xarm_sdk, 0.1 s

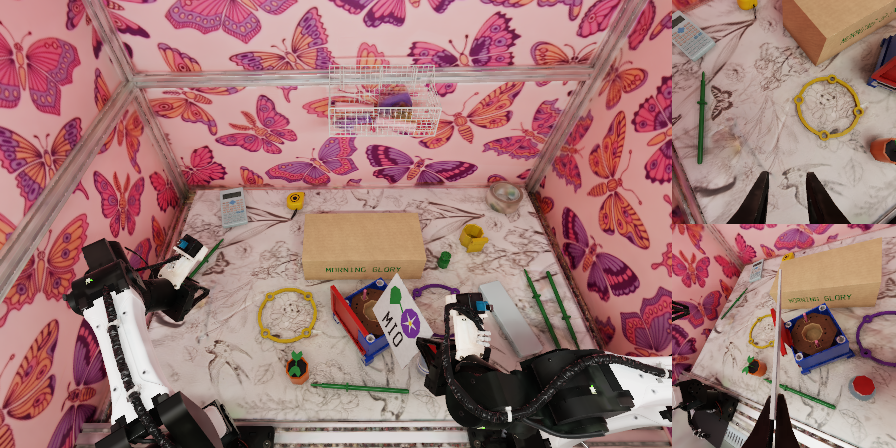R 104 -75 285, 69 47 -55, 25 -86 -44, 2. L 248 352 218, 54 -35 -77, -55 -84 0, 28. Camera -128 62 880, 64 1 -77, 0 -100 -1
right.set_servo_cartesian([104.3, -75.4, 285.3, -141.3, -45.6, -13.8])
right.set_gripper_position(21)
left.set_servo_cartesian([247.8, 351.9, 218.1, 179.7, -40.0, -33.1])
left.set_gripper_position(253)

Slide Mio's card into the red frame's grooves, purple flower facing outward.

right.set_servo_cartesian([74.1, -92.2, 300.8, -160.1, -63.2, 8.9])
right.set_gripper_position(0)
left.set_servo_cartesian([247.8, 351.8, 218.2, 179.7, -40.1, -33.1])
